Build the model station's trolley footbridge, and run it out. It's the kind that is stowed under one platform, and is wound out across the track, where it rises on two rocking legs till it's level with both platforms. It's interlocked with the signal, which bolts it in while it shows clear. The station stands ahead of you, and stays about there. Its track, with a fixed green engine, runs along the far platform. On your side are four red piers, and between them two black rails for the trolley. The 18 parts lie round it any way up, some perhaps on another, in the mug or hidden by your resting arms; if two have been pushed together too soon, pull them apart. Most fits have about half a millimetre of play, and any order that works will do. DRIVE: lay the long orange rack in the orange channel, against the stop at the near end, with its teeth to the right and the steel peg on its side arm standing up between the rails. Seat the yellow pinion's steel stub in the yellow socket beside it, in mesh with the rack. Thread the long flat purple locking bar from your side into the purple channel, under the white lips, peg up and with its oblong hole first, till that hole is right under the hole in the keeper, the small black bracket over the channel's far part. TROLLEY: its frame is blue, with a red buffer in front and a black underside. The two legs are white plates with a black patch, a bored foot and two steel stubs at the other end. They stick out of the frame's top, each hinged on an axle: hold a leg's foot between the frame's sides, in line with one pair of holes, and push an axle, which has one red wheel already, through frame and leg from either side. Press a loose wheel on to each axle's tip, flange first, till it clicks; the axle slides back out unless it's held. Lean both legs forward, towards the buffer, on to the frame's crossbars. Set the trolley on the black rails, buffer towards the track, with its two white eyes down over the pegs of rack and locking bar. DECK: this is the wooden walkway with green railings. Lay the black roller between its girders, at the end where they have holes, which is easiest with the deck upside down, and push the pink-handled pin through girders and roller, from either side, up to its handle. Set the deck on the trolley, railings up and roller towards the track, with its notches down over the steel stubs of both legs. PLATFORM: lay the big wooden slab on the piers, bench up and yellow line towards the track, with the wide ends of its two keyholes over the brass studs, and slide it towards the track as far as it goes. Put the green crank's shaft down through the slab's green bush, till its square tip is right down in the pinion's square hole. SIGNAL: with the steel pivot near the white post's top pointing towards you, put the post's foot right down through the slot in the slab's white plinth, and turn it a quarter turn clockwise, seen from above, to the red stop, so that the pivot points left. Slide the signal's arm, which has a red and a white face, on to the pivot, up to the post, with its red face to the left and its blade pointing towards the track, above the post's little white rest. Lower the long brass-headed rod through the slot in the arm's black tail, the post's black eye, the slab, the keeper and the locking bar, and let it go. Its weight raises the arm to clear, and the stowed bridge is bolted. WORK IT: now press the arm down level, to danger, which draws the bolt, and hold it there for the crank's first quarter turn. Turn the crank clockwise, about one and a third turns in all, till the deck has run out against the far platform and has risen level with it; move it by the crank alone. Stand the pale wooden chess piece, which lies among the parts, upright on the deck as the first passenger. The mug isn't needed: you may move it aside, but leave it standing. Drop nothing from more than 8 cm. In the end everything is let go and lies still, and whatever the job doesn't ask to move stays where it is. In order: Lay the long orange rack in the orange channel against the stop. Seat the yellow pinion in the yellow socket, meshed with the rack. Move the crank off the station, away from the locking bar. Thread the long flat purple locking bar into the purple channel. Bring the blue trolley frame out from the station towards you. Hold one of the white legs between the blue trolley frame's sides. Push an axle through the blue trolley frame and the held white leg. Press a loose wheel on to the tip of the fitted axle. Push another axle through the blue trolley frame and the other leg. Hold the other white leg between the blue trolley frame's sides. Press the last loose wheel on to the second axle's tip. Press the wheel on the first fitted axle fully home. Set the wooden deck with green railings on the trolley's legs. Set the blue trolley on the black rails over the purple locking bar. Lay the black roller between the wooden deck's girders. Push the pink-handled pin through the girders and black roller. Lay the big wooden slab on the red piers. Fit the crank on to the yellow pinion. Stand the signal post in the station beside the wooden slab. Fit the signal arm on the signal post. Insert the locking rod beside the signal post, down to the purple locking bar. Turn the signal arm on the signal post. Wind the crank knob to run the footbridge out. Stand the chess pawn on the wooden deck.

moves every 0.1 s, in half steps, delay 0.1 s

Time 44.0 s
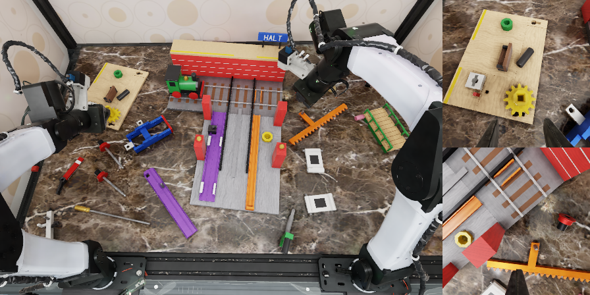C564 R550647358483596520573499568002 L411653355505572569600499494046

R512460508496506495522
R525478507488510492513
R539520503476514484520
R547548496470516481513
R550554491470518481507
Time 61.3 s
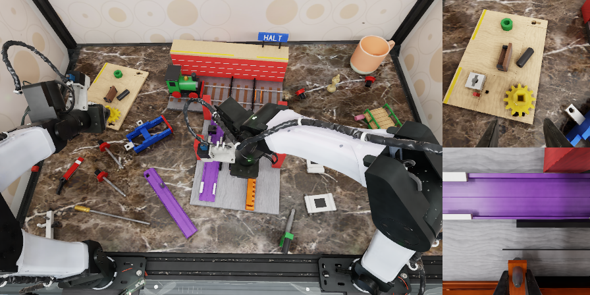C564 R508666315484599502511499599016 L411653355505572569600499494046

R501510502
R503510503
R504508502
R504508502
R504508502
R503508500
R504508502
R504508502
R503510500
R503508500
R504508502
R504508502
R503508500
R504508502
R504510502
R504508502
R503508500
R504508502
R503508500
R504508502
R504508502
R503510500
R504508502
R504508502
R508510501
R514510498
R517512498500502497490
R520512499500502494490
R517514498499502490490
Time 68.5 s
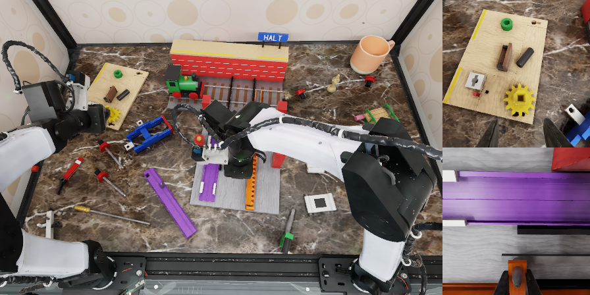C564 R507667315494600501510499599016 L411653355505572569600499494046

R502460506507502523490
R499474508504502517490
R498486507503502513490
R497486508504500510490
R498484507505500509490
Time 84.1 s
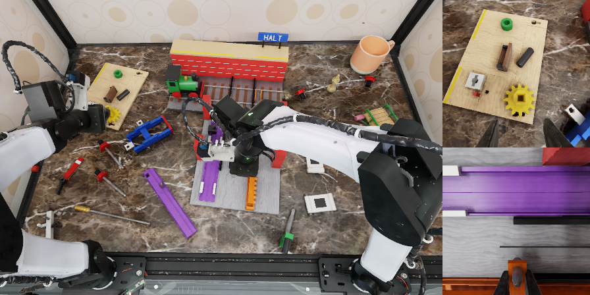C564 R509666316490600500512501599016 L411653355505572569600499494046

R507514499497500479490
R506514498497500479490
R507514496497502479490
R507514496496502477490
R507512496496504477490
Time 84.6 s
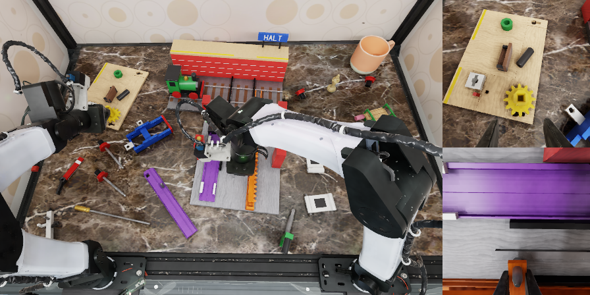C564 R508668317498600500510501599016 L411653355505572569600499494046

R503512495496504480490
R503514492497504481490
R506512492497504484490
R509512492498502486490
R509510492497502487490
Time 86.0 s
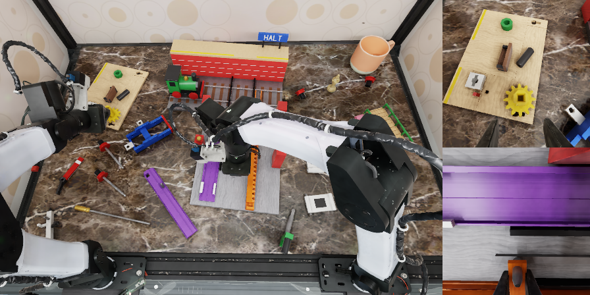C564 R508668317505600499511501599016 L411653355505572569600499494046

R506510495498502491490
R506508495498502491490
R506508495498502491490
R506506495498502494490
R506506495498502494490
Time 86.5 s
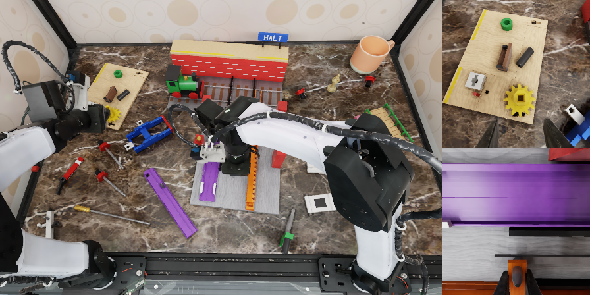C564 R508669317506600499511501599016 L411653355505572569600499494046

R506506495498502494490
R506506495498502494490
R506506495498502494490
R506506495498502494490
R505506496498502494490
R505506496
R505506496
R505506496
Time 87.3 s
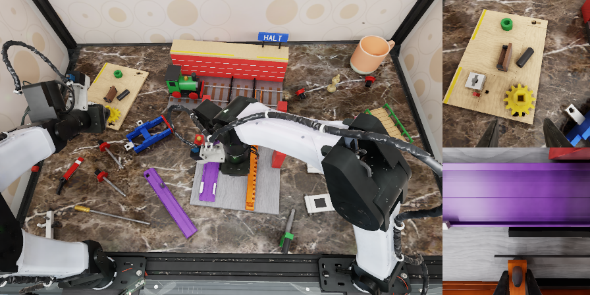C564 R508669317507600499512501599016 L411653355505572569600499494046

R505506496
R505502496
R505498496
R503488497500500500490
R502480499
R500470500502500506490
R498460501504500510490
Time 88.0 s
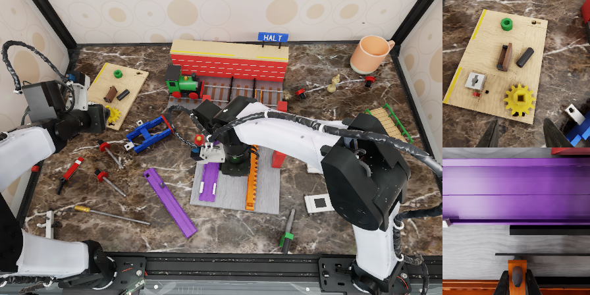C564 R509668316509600497512501599016 L411653355505572569600499494046

R497454503505500515490
R497446503506500519490
R498448501507500520490
R500460500506498519490
R500476503505498515490
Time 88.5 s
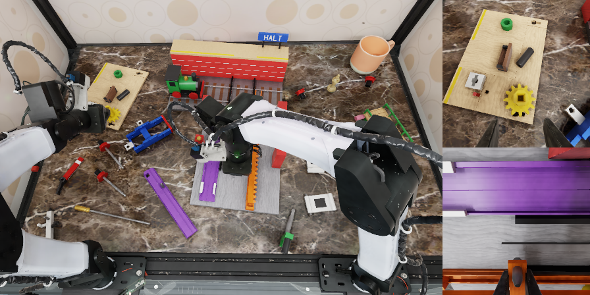C564 R509664315504600498513501599016 L411653355505572569600499494046

R495486507505498515490
R492486509506498513490
R492484509506498513490
R491478511508498512490
R492478509506496510490
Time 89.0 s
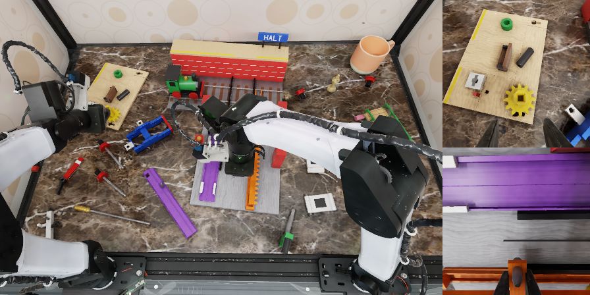C564 R509665315503600498513502599016 L411653355505572569600499494046

R494478508506496510490
R494478508506496510490
R494478508506496510490
R494478508506496510490
R494478508506496510490
R494480508505498509490
R495486507504498507490
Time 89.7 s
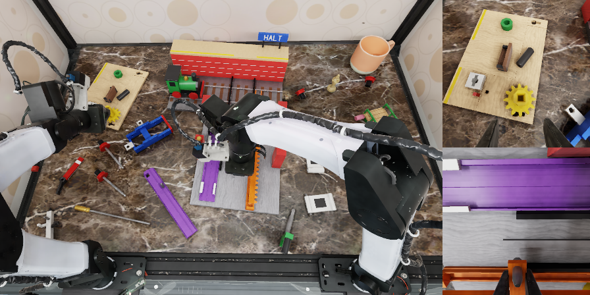C564 R509663316500600499512501599016 L411653355505572569600499494046

R495494504
hold
hold
hold
R498506501
R500512500
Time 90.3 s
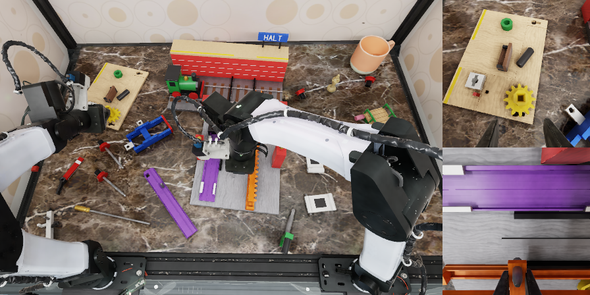C564 R508662316499600500512500599016 L411653355505572569600499494046

R500516497501500502490
R502518499
R498516501
R497514503
R497516503
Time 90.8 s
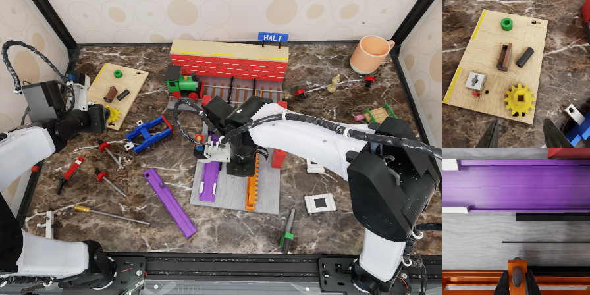C564 R509665315499600500512500599016 L411653355505572569600499494046

R498518501
R498514501
R497510503
R498508501
R500508500
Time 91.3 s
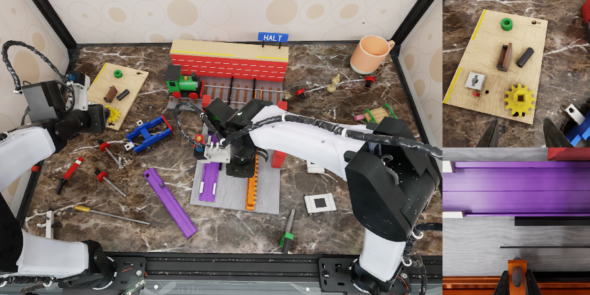C564 R508667316498600501512499599016 L411653355505572569600499494046

R500508500
R502508499
R502508499
R502508499
R502508499
R502508499
R502508499
R502508499
R502508499
R502506499
R502506499
R502506499
R502506499
R502506499
R502506499
R502506499
R502506499
R500506500
R500504500
R500504500
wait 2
R504504499
R510504499
R511504498499502498490
R510502499499502496490
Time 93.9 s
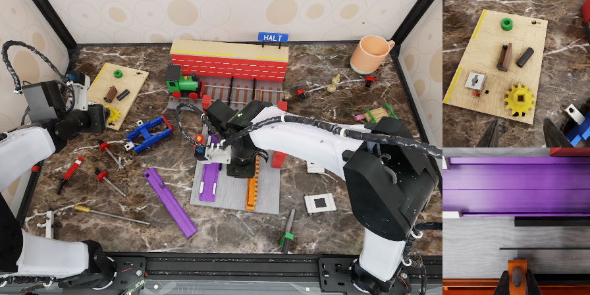C564 R510668315499600500512500599016 L411653355505572569600499494046

R504498502500500494490
R503500500499500490490
R503500500499500487490
R501502502500500484490
R503502500500502484490
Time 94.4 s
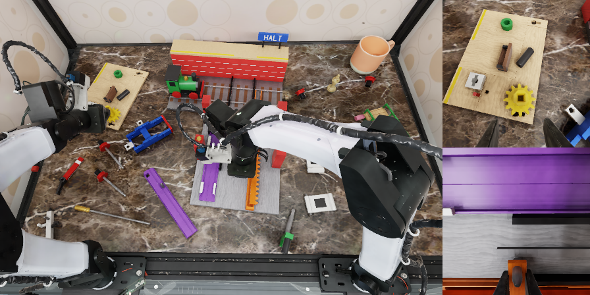C564 R510669316502600499512501599016 L411653355505572569600499494046

R502502499498502483490
R502502499498502483490
R502502499500502484490
R500504497500502484490
R496506495501502486490
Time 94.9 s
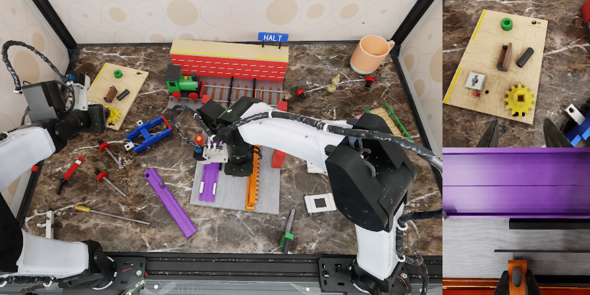C564 R510669316509600498512501599016 L411653355505572569600499494046

R496506495501502489490
R497506497501502492490
R497508497500502494490
R497508497
R497508497
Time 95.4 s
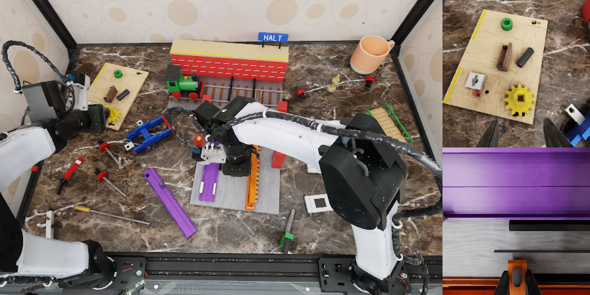C564 R510669316512599498512501599016 L411653355505572569600499494046

R497508497
R497508497
R497508497
R497508497
R497508497
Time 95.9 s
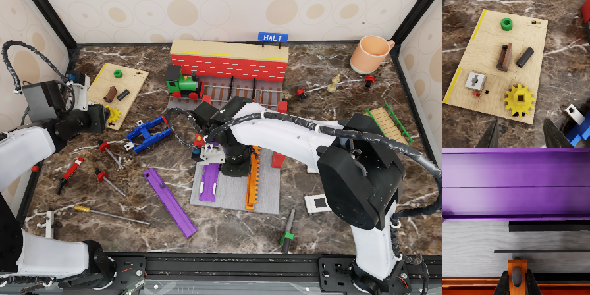C564 R510669316514599499513500599016 L411653355505572569600499494046

R497508497
R499508498
R499504498500500500514
R500502500501498502508
R499502496500498503491
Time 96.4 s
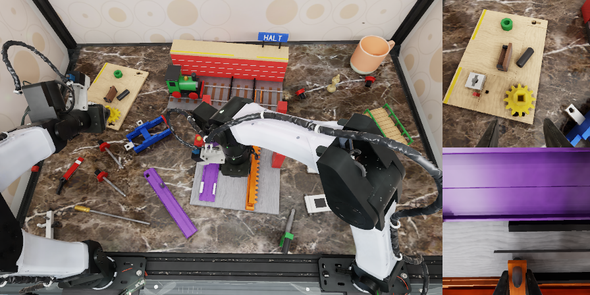C564 R509670316514599499513500599026 L411653355505572569600499494046

R499496490500500503482
R500492484500500503495
R500492479
R499492474498500501504
R499494472
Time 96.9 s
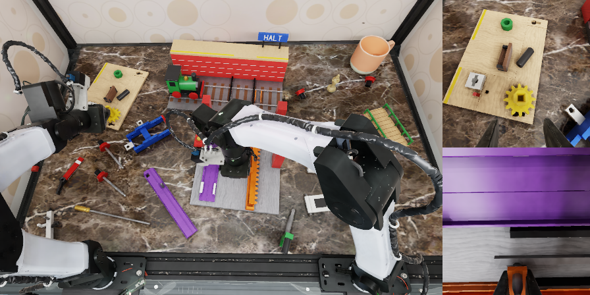C564 R509670315514599499513499599017 L411653355505572569600499494046

R501492470498500501507
R500488473
R501484480
R501484483
R501484483
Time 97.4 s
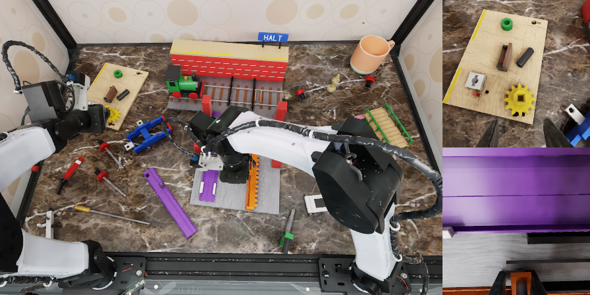C564 R509671313515599500513498599023 L411653355505572569600499494046

R501484483
R501484483
R501484483
R501484483
R501484483
R500500500500500500500
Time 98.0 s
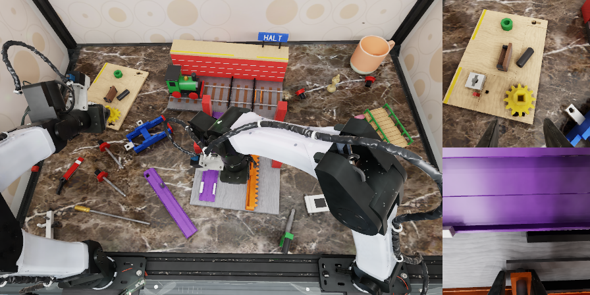C564 R508671313514599502513497599024 L411653355505572569600499494046

R500500500
R503504500
R503504500
R504504502
R505504506
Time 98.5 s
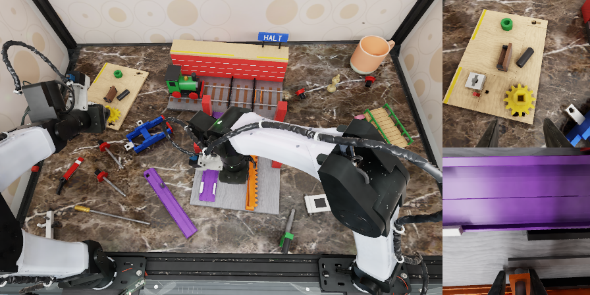C564 R508670313513599502513496599024 L411653355505572569600499494046

R505504512
R505504512499500498476
R505504509499500498476
R506506500496500498484
R506506500496500498484
R506506500496500498484
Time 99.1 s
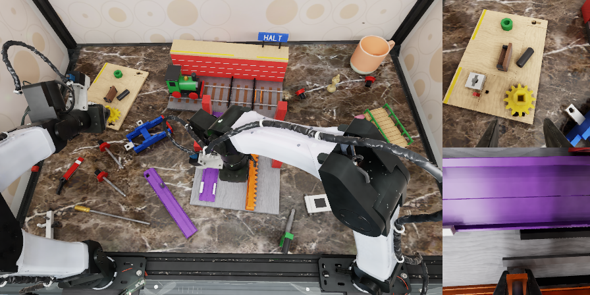C564 R508670314513599503513495599016 L411653355505572569600499494046

R503506500
R504506499
R504506502
R504506502
R504506499
R504506499
R506506500
R504506502
R503506500
R506506500
R506506500
R506506500
R506506500
R504506499
R504506499
R504506502
R503506500
R503506500
R503506500
R503506500
R503506500
R503506500
R503506500
R503506500
R503504500
R503504500
hold
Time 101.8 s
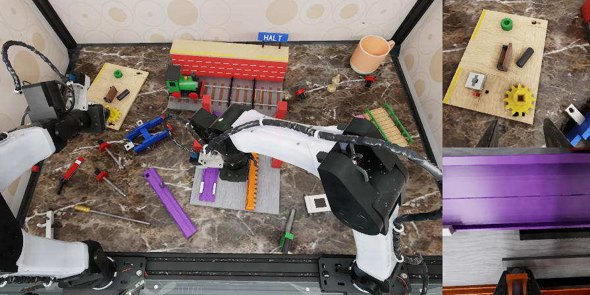C564 R508670314512599502513497599016 L411653355505572569600499494046

hold
R501500502500500503490
R503498503500500506490
R501496504501502510490
R500494506502502511490
R500492506505502515490
R500490506506502516490
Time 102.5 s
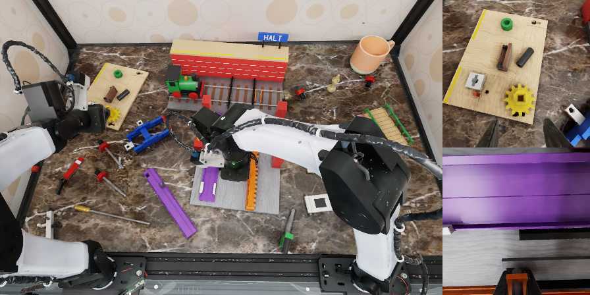C564 R508670314509600500514499599016 L411653355505572569600499494046

R497490505506500519490
R497492505504500517490
R497496505505500515490
R495502504503500513490
R495502504504500510490
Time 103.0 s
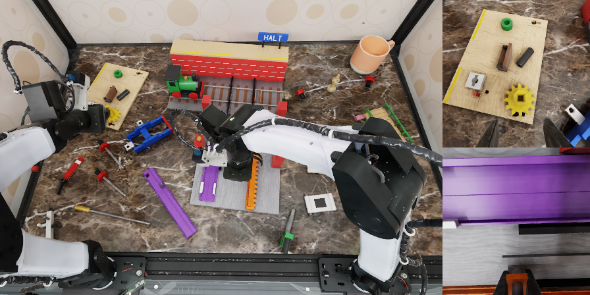C564 R508670314502600501514498599016 L411653355505572569600499494046

R495502504504500510490
R495500504504500507490
R495500504504500507490
R495498504502500506490
R495498504502500506490
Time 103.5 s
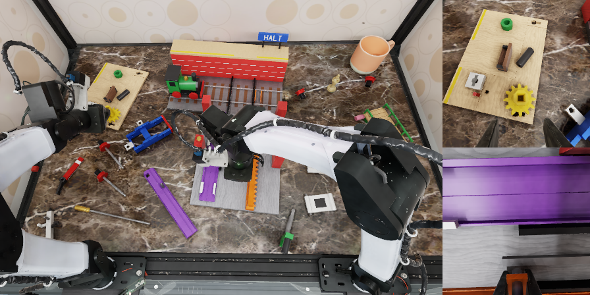C564 R508670314501600502514498599016 L411653355505572569600499494046

R495498504502500506490
R495498504502500506490
R495498504502500506490
R495498504502500506490
R495500504502500506490
R495500504
R495500504
R495500504
R495500504
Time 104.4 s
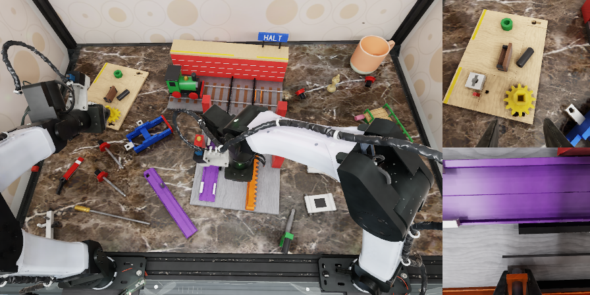C564 R508670314499600502514498599016 L411653355505572569600499494046

R495500504
R495500504
R497500503
R495500504
R497500503
R498500504
R498500504
R500500500
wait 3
